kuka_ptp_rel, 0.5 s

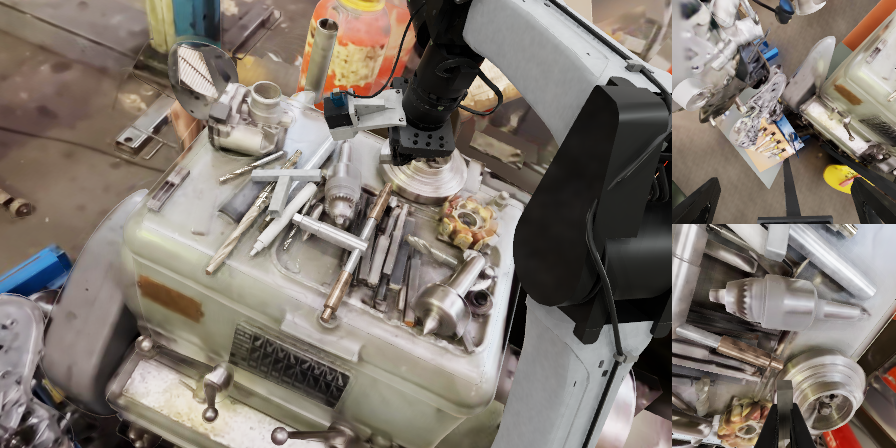R joints -9 120 110 -71 0 -86, 436 -297 122, 14 -2 -99, 96 -23 14, 10. L joints 13 76 97 -84 7 11, 270 270 304, 46 -2 -89, -1 -100 2, 94. Camera 68 -11 558, 51 -31 -80, -29 -94 18

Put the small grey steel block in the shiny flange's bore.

R: PTP_REL {A1 -4.31, A2 7.26, A3 9.39, A4 -2.05, A5 0.53, A6 -0.53}
R: GRIP(0.0)
L: GRIP(94.6)
